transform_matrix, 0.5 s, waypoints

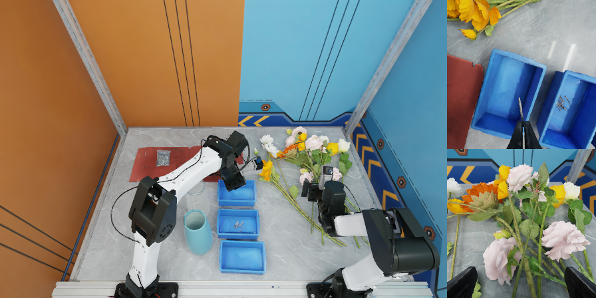R 380 -314 84, 90 -14 -41, -13 -99 6, 94. L 334 7 135, 7 -31 -95, -95 -30 3, 3. Camera -121 55 900, 63 1 -77, 0 -100 -1
right matrix: 0.418 -0.125 0.900 0.380 0.000 -0.990 -0.138 -0.314 0.909 0.058 -0.414 0.084; gripper: 0.094
left matrix: 0.294 -0.953 0.071 0.334 -0.900 -0.301 -0.314 0.007 0.321 0.029 -0.947 0.135; gripper: 0.003

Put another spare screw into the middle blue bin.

right matrix: 0.417 -0.125 0.900 0.380 0.000 -0.990 -0.138 -0.314 0.909 0.058 -0.413 0.084
left matrix: 0.184 -0.982 0.029 0.236 -0.970 -0.186 -0.158 0.010 0.161 0.001 -0.987 0.067; gripper: 0.000
